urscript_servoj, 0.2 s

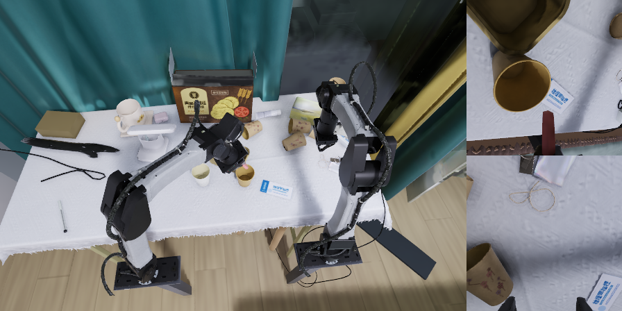R joints -5 109 98 -80 4 92, 351 -339 149, -3 -6 -100, -99 12 2, 43. L joints -46 104 91 -49 10 -73, 289 -41 174, 18 -44 -88, 37 -80 48, 7. Camera -146 13 914, 53 -3 -84, -10 -100 -2
servoj([-0.0808, 1.9101, 1.7067, -1.3949, 0.0648, 1.6062]) # right
rq_move(138) # right
servoj([-0.8002, 1.8203, 1.5812, -0.8625, 0.1761, -1.2720]) # left
rq_move(234) # left

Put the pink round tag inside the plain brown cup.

servoj([-0.1112, 1.9644, 1.6930, -1.3480, 0.2375, 1.6591]) # right
rq_move(140) # right
servoj([-0.8152, 1.8512, 1.5692, -0.8956, 0.0943, -1.3598]) # left
rq_move(249) # left
